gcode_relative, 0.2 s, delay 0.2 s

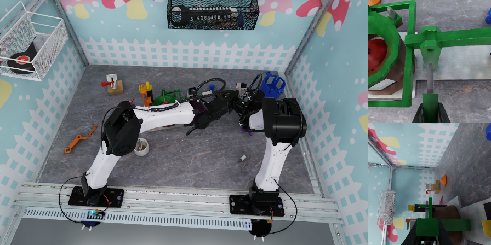R 449 -158 123, 60 80 -7, 3 -11 -99, 16. L 340 -45 109, 67 18 -72, 25 -97 -1, 15. Camera -198 -32 845, 56 2 -83, 5 -100 1

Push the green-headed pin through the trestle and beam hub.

T1 G91 G1 X0.0 Y0.0 Z0.0 A0.0 B0.0 C0.0 S0.0
T2 G91 G1 X4.7 Y1.0 Z0.8 A0.0 B0.0 C0.0 S0.0
